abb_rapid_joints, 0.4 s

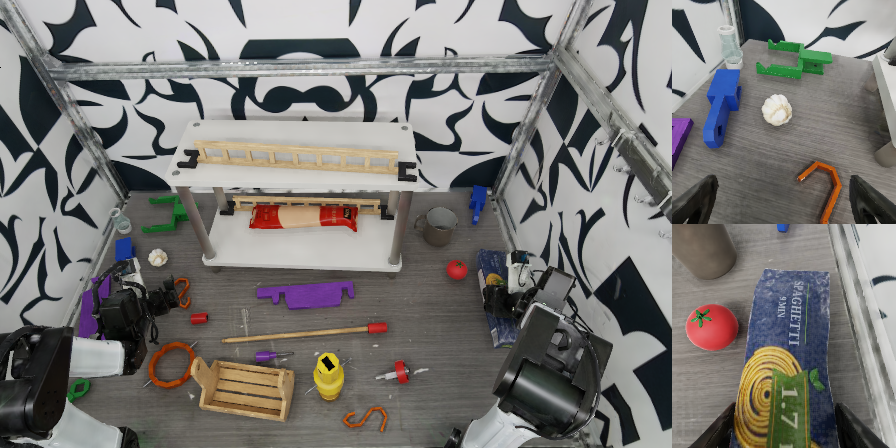R joints -35 95 45 -1 -25 -21, 358 -469 56, 70 1 -71, -6 -100 -7, 69. L joints 4 90 20 47 -6 -7, 379 357 76, 89 20 -40, 24 -97 6, 93. Camera -110 -83 889, 63 0 -77, -1 -100 -1
T_ROB_R: MoveAbsJ [-35.4,95.3,45.2,-1.0,-24.6,-21.2], vmax, fine, tool0;
T_ROB_R: g_MoveTo 68.9;
T_ROB_L: MoveAbsJ [4.3,89.9,20.0,47.0,-6.4,-6.7], vmax, fine, tool0;
T_ROB_L: g_MoveTo 93.2;

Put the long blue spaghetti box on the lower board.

T_ROB_R: MoveAbsJ [-35.4,91.9,47.8,-1.6,-24.8,-21.0], vmax, fine, tool0;
T_ROB_R: g_MoveTo 28.1;
